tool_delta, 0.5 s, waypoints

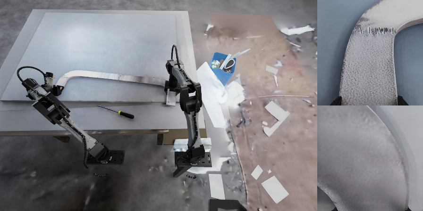R 109 951 598, -1 99 -14, 99 0 -12, 60. L -658 953 641, 9 66 74, 99 0 -13, 53. Camera 989, 2 88 47, 100 -2 0

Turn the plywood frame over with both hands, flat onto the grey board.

R507567474499502490460 L480576444507502491459
